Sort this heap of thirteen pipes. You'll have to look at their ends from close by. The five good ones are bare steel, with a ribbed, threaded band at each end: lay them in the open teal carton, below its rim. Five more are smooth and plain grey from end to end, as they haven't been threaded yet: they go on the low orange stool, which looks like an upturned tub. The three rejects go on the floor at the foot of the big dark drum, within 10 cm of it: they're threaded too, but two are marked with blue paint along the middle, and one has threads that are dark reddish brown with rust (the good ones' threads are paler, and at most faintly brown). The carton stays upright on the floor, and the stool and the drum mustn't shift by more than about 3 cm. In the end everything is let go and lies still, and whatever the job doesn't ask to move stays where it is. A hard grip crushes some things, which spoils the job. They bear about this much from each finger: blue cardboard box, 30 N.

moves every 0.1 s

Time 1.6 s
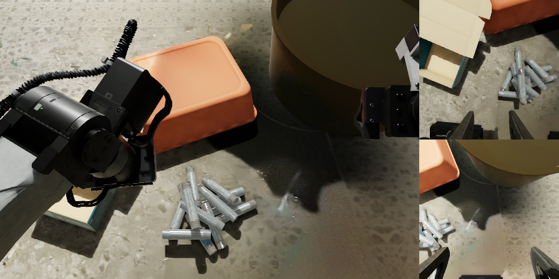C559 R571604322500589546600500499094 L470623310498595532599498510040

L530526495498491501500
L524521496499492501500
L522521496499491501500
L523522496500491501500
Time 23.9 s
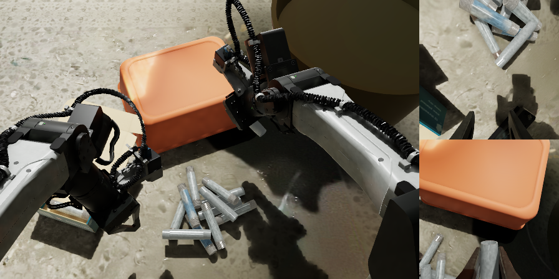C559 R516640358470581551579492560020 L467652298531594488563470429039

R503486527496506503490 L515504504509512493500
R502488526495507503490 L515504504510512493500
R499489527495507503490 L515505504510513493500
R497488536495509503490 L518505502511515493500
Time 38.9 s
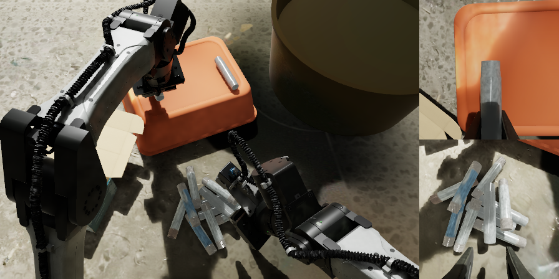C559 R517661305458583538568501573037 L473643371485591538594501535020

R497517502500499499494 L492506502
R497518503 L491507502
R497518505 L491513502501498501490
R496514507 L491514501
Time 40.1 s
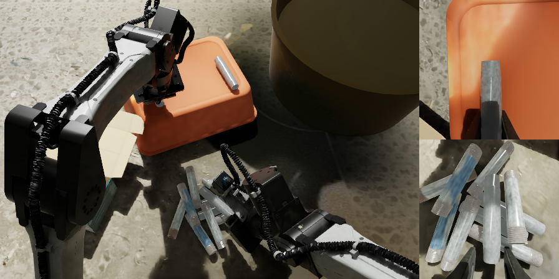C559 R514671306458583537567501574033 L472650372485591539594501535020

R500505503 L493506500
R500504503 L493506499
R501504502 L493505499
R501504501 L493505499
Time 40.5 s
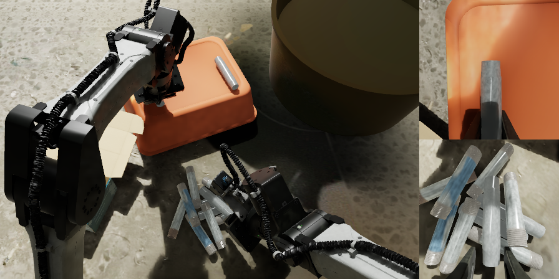C559 R514671307458582538567500574033 L472651372485591540594500535020

R501505501 L493505498
R501504501499501498467 L494504499500499502514
R501502501499501499467 L496500500501499501509
R500500501500500499481 L498497501502499501508
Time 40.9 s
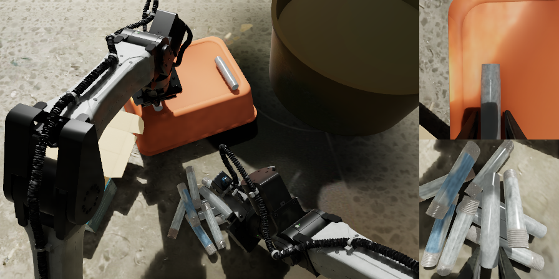C559 R514672307459583537567500574019 L471652372483590539593501536030

R500500501499501500481 L499498499
R500500500499501500481 L499498498
L500498498
L500498498
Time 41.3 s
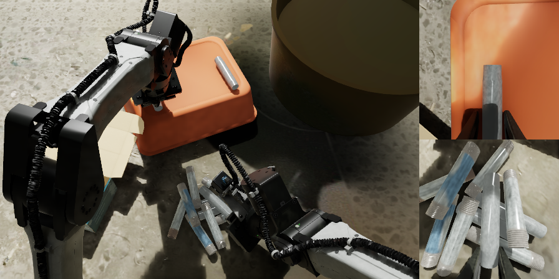C559 R514672307459583537567500574019 L470652372483590540593502537029

L500499498
hold
hold
hold
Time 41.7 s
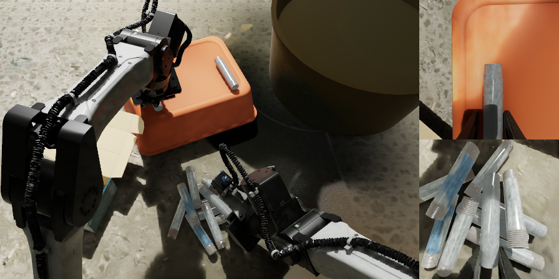C559 R514672307459583537568501574019 L470652372483590540593502537029

hold
hold
R502489502501500499490 L501487499
R504478504501501500490 L502474498501501499500
R504464506502502500490 L497468487500501497510
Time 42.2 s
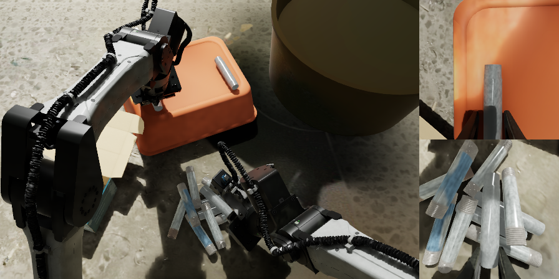C559 R515671307461585536568500573019 L470649372483590541593501537031

R504451507503503502490 L493466476498502496510
R503454507503503502490 L492473473496502496506
R504461513501505501490 L493487463496503495500
R506468520499507500490 L497501455496504494500
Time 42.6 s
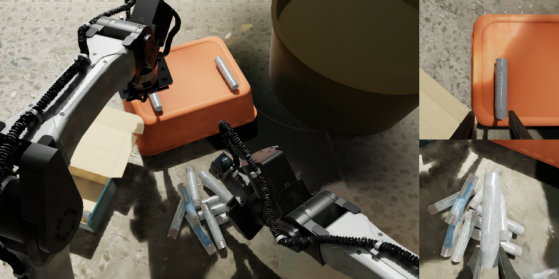C559 R514658309460583539569499572019 L467638367485588545593497537039

R506469525498508500490 L501507452497505494500
R503471531499508500490 L508501460501504492500
R502474533499508500490 L513499466504503491500
R502476535500508500490 L515503464504503491500
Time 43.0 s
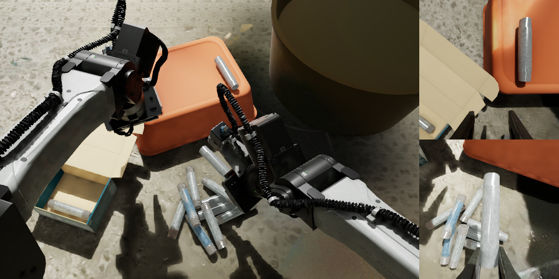C559 R513650318464584540574500567020 L464640349488590542593496536039

R503482526500506501490 L517504475503503492500
R502483528501506501490 L520505475502502492500
R502483531501506501490 L522507474503501492500
R500480540502507501490 L523511464502501492500
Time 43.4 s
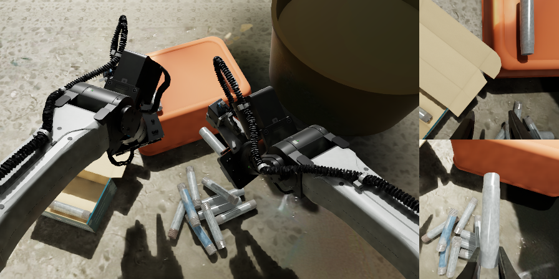C559 R512645328468586541578500562020 L467642337492589545593491534039

R502483532502506502490 L519507474501501493500
R502483532502507502490 L520505477502500492500
R503484534502507502490 L523507475502500492500
R502481542502508502490 L527512465501501492500
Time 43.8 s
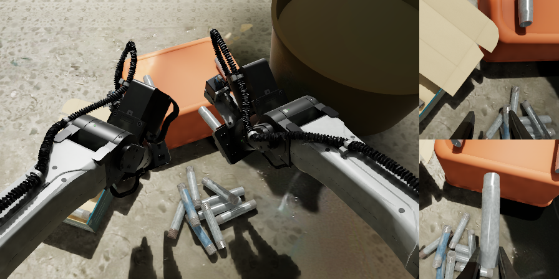C559 R511642339470585543582500558020 L472644326498589546593485533039

R503484534502507502490 L523508474501501493500
R503485534502507501490 L523507477502499493500
R503486535502507501490 L525509476502498494500
R503485543502508501490 L529512469502499494500
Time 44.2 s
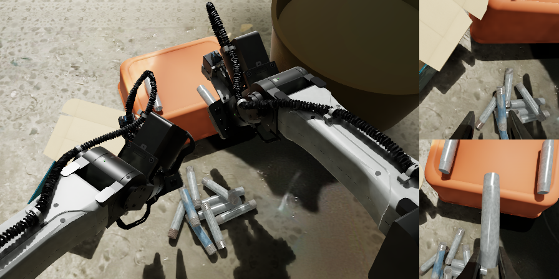C559 R509638350473585545585499553020 L479647317503588548593480530039

R505488535502507501490 L522509477502498495500
R506490535502507501490 L522509480502497494500
R506491536501507501490 L526510480502497494500
R504491543502508502490 L531513475502498494500
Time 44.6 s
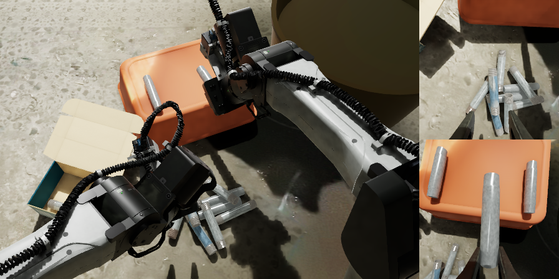C559 R508636361475585547588499548020 L487650308508587549593475529039

R506492535502507501490 L525510481502498495500
R504497528501506501490 L522511487502496495500
R502500524501505502490 L520511491501495495500
R500501525502505502490 L521514490501496496500
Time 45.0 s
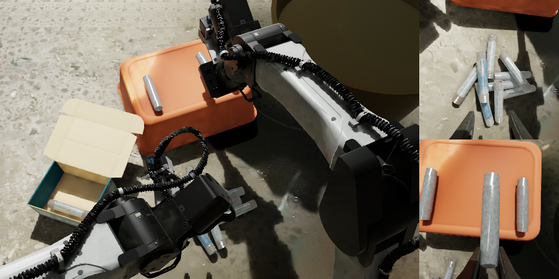C559 R506636368477585548590499544020 L493652303512585551591470528039

R501502523502504502490 L519516491500497497500
R502500520502504502490 L516516493
R503499516502503502490 L512516497
R504500512502502501490 L509516500
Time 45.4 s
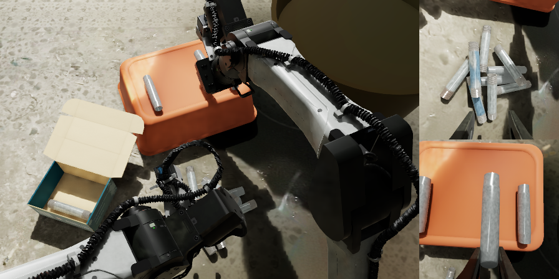C559 R505639373477585548591500542020 L498654301515584552589466530039

R505502510502502501490 L507517501
R505503510503502501490 L506518500
R505504511503502501490 L507517500
R504506511503501501490 L506517500
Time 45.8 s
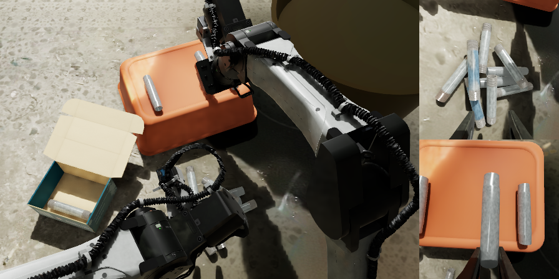C559 R505640373478585548591500541020 L499657302514584552589465531039

R504506511503501502490 L505514500
R504504511503501502490 L504512499
R504503511504501502490 L504510499499501503500
R504502511504501502490 L503510498499501503500
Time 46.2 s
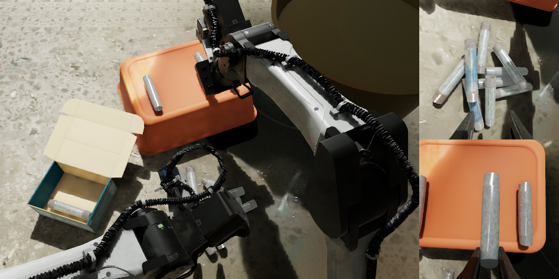C559 R505641373478585547591500541020 L499657302515584553588465531039

R504502511504501502490 L502511498499501503500
R504501510504501502490 L502511498499501503500
R504500509503501502490 L502509498499501503500
R502499507 L501505498
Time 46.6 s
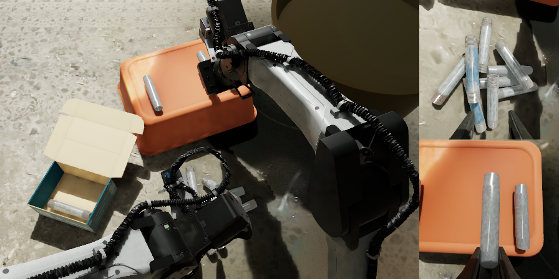C559 R506642375478584549592500540020 L500660302513585552590467530039

R499498504
R498499502
R498501500
R499501499
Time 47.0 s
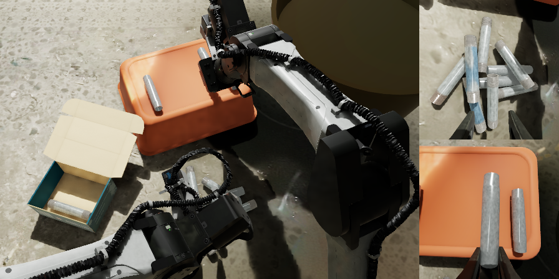C559 R506641376478583551592500540020 L500660302513585552590467530039

hold
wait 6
R504508501500500499490 L506509498500500500490
R507514502501501499490 L511517497500500501490
R508515503 L511518497500500501494
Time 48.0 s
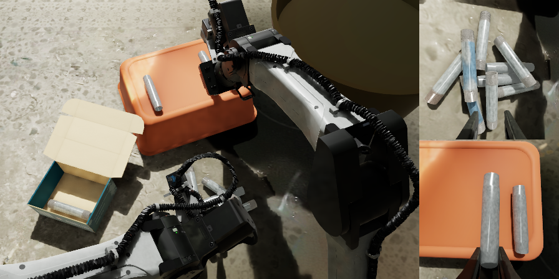C559 R507645376479584550592500539020 L502663301512585551590469530030

R506512505 L508518501
R502505509504501500490 L507514505
R500505509504501500490 L507514506
R500507507 L506512505
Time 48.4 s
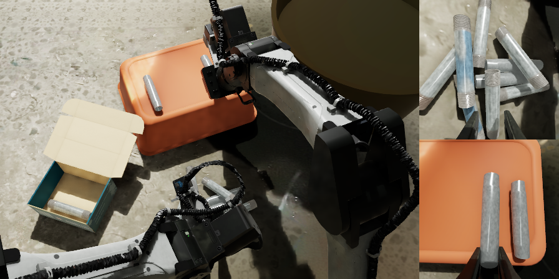C559 R508648377479584550592500539020 L503669301512585551590470530029

R501508506 L505509505
R500507505 L504508505
R500506505 L503508505
R501505504 L502507504
